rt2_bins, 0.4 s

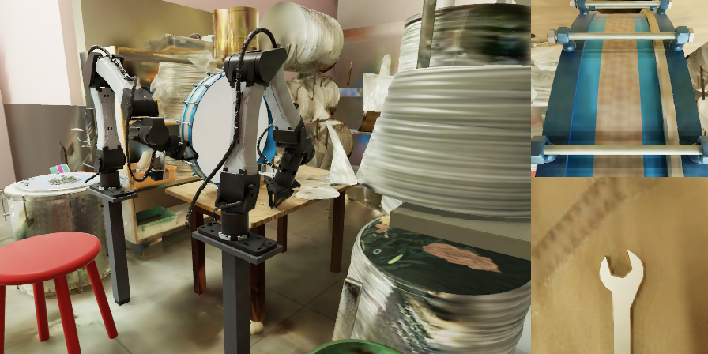R 275 -196 13, 6 42 -91, 99 -14 0, 14. L 143 52 160, 89 -4 -45, 8 99 7, 76. Camera -487 -828 325, 73 64 -22, 66 -75 0

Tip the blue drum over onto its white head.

0 128 128 128 128 128 129 255 128 128 128 128 128 128 174
